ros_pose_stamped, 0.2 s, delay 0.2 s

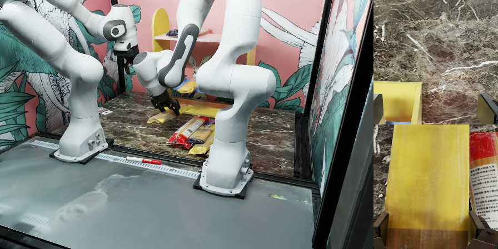R 263 30 91, 46 -19 -86, -20 -97 10, 66. L 353 251 241, 26 -1 -96, 0 100 -1, 85. Camera -897 -459 598, 86 30 -41, 33 -94 0
right_pose: {position: {x: 0.2631, y: 0.0303, z: 0.0906}, orientation: {x: 0.962, y: -0.086, z: 0.249, w: 0.076}}
right_gripper: {position: 0.0657}
left_pose: {position: {x: 0.3534, y: 0.2508, z: 0.2407}, orientation: {x: 0.000, y: 0.991, z: -0.007, w: 0.133}}
left_gripper: {position: 0.0847}

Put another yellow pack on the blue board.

right_pose: {position: {x: 0.2391, y: 0.0262, z: 0.1093}, orientation: {x: 0.965, y: -0.079, z: 0.239, w: 0.069}}
right_gripper: {position: 0.0259}
left_pose: {position: {x: 0.3533, y: 0.2508, z: 0.2406}, orientation: {x: 0.001, y: 0.991, z: -0.007, w: 0.134}}
left_gripper: {position: 0.0846}
